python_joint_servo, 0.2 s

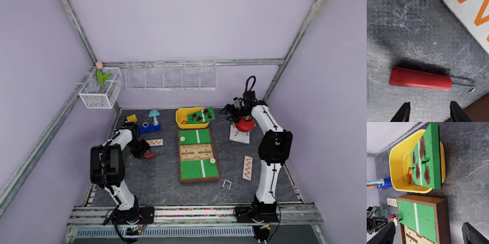R joints -1 125 115 -53 -40 21, 519 -204 165, 37 63 -68, -7 -71 -70, 72. L joints 5 102 68 -55 18 -39, 314 276 50, 3 -31 -95, 69 -68 25, 45. Camera -118 54 877, 64 0 -77, -1 -100 -1
right.servo_j([-0.014, 2.185, 2.016, -0.929, -0.691, 0.369])
right.gripper.move(0.072)
left.servo_j([0.083, 1.777, 1.179, -0.959, 0.316, -0.678])
left.gripper.move(0.045)

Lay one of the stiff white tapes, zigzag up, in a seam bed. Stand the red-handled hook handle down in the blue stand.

right.servo_j([-0.023, 2.005, 1.857, -0.983, -0.552, 0.336])
left.servo_j([0.087, 1.742, 1.199, -0.959, 0.312, -0.248])
left.gripper.move(0.046)
